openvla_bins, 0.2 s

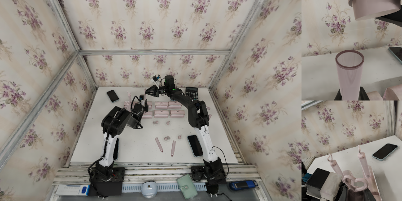R -30 -65 924, -99 11 7, 0 -53 85, 21. L -48 -4 1001, 24 -68 70, 97 19 -15, 19. Camera 875, 1 -63 -77

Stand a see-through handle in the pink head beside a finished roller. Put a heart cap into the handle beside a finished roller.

128 127 128 129 128 128 40 128 128 128 128 128 128 37
